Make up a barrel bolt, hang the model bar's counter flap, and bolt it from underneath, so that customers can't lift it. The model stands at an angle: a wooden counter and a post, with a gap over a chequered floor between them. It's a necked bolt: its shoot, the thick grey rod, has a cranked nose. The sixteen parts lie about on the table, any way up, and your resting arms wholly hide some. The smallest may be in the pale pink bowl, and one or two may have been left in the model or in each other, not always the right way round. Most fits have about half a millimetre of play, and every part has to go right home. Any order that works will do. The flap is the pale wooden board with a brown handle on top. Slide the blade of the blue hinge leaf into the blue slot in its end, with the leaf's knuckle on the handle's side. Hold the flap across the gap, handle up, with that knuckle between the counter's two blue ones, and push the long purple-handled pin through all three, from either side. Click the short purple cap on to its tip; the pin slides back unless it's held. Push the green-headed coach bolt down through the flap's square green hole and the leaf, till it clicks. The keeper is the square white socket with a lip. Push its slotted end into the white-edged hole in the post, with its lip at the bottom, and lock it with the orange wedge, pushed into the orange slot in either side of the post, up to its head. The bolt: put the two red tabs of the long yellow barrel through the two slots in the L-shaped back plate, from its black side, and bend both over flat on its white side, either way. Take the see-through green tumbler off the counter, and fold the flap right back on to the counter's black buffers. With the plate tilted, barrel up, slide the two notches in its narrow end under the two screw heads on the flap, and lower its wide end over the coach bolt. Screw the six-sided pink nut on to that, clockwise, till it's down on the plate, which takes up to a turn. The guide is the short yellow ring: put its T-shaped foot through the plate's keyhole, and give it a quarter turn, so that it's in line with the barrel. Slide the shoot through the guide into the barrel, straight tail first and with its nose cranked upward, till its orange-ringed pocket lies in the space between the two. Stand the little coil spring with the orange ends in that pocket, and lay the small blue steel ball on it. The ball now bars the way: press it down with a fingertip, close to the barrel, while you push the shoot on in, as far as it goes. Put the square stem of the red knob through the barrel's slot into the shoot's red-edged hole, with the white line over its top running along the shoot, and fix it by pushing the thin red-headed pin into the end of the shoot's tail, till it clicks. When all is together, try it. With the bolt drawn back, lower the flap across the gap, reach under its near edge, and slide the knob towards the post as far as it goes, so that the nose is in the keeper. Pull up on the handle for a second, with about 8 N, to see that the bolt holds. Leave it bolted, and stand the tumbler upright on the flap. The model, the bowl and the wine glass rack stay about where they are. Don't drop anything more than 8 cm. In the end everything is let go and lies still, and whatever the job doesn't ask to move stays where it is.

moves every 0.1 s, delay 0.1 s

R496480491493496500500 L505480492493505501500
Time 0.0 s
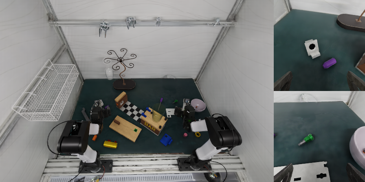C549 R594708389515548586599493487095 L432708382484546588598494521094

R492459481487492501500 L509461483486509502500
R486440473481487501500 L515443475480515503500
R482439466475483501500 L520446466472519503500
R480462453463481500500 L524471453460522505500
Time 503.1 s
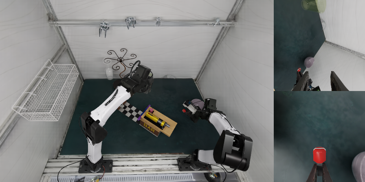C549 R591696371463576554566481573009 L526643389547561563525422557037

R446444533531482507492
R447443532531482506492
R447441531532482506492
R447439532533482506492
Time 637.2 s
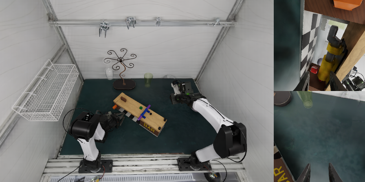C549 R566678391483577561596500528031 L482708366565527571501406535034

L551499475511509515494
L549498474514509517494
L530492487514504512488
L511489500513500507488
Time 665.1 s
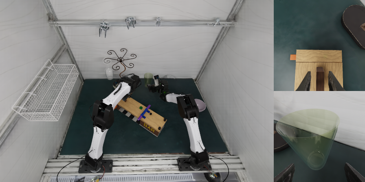C549 R534704451453531583587501549089 L473689395458585532557498582029

R490490501504497501500 L517480481495503496500
R492493501504498501500 L498484470496513497500
R495497501 L483486461497523498500
R499502500 L473485453500534497500
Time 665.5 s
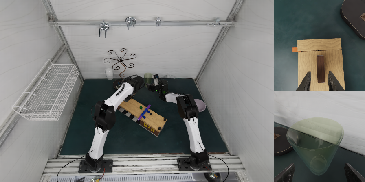C549 R532701451451527583586500551089 L475687388459586531563503577029

R501505500 L476480459504541494500
R501506500 L477483467506545494500
R502507500 L478487471506548495500
R501506500 L480489471506551496500
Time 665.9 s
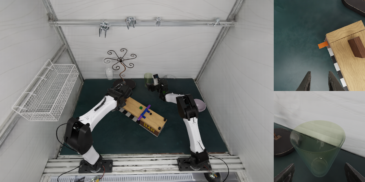C549 R532700451451525583586500551089 L461682369472586543587503550030

R501504500 L482488469506553497500
L484486467506554497500
L486486465506556498500
L499491478505544498500
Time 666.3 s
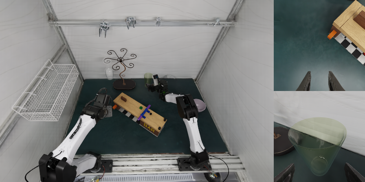C549 R532701451451526583586500551089 L447679355493584554599501511030

L513496489502532498500
L523501498500523496500
L519502500499514495500
L515500501500509495500
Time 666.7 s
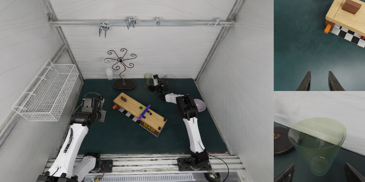C549 R532701451451526583586500551089 L444677351505583556599504486030

L513500501500507495500
L510500501500505495500
L507499501500503496500
L504499502
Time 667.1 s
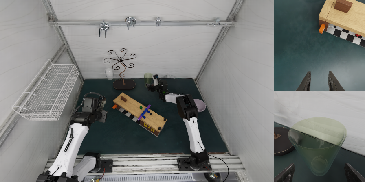C549 R532701451451526583586500551089 L447677351511583555598501479030

L502499502
L500498502
L499498502
L499498502
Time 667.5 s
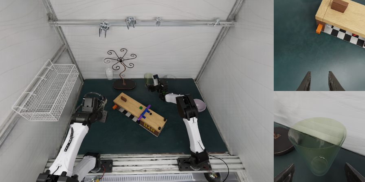C549 R532701451451526583586500551089 L448678351513583555597499477030

L499498502
L499498501
L499498501
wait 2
R494500509
R488500518
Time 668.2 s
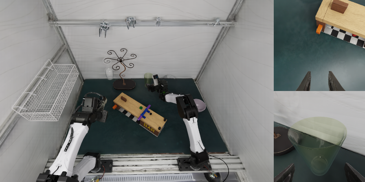C549 R532701451451526583586500551089 L448678351513583555597499477030

R485502522
R484510519
R486516512496500499500
R488517509496500499500
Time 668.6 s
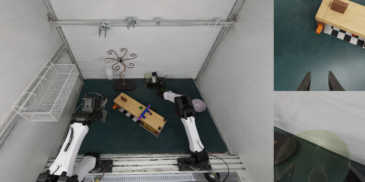C549 R528699459450523583586500551089 L448678351513583555597499477030

R492514504497500499500
R495509502
R497506500
R497504500
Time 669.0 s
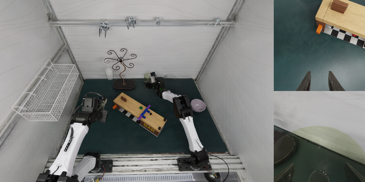C549 R526702460450526583586500552089 L448678351513583555597499478030

R497503500
R497503500
R497503500499501500495
R497503500499500500495
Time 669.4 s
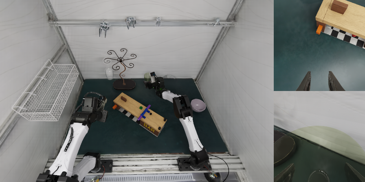C549 R526702461450526583586500551088 L448677351513582555597499478030

R498502500499500500490
R500501500500500500490
R501500500500500500490
R501500500500500500490
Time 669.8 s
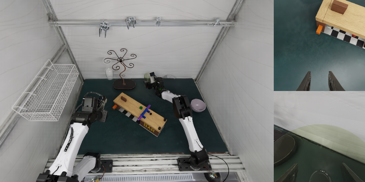C549 R525703460450527583586500551075 L448677351513582555597499478030

R501500500500500500490
R501500500500500500490
R501500500500500500495
R501500500500500500495
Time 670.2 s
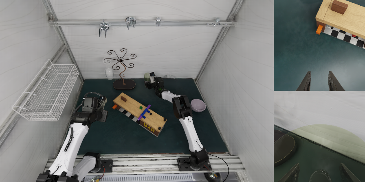C549 R525703460450527583586500551071 L448677351513582555597499478030

R501491500500500500495
R501482500500500500505
R501472500
R501463499
R501451499
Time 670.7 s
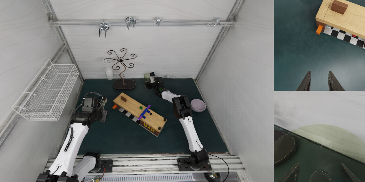C549 R525703460451528582586500551071 L448677351513582555597499478030

R501439499
R501427499503500501500
R500427500506500502500
R500428502509500503500
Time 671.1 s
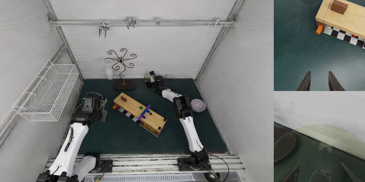C549 R526703459452537579586502551071 L448677351513582555597499478030

R499428503512500504500
R499428504513500505500
R499428504514500505500
R499428504514500505500
